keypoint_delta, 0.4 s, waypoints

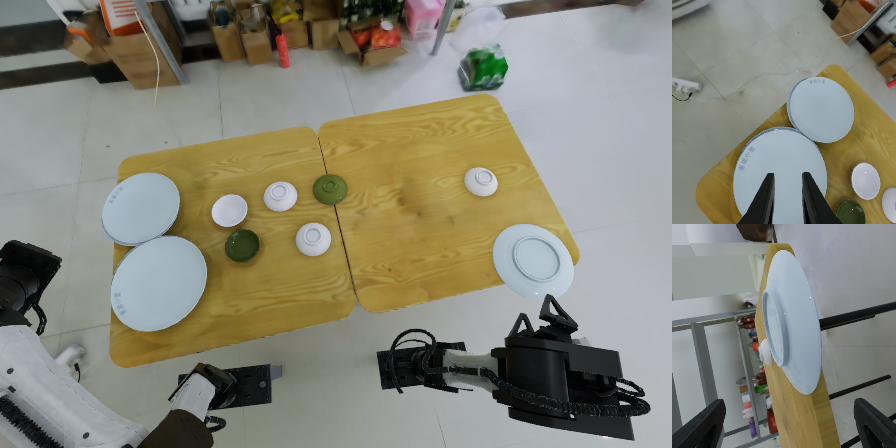R 465 755 93, 29 34 89, -15 94 -31, 94. L -494 507 135, -46 73 50, 52 -23 82, 20. Camera 802, 0 93 38, 100 0 0

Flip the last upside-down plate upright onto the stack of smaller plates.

R511510527502491500508501499 L500500500502499504497501496
